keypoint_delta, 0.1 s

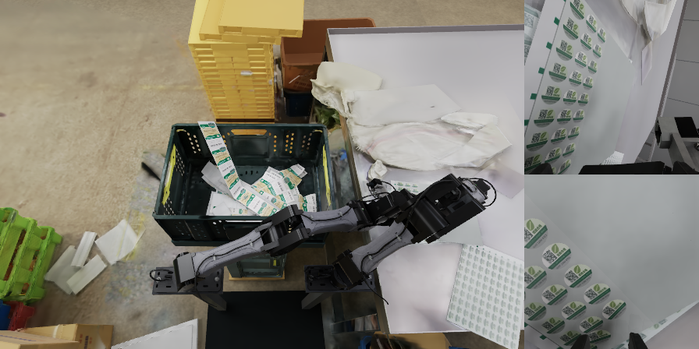R 538 958 337, 2 100 2, 67 0 -74, 28. L 474 922 388, 82 44 36, 39 -90 21, 80. Camera 1008, -1 88 48, 100 1 0

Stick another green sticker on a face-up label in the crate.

R504510502503500505509499498 L506527495498501500501494508
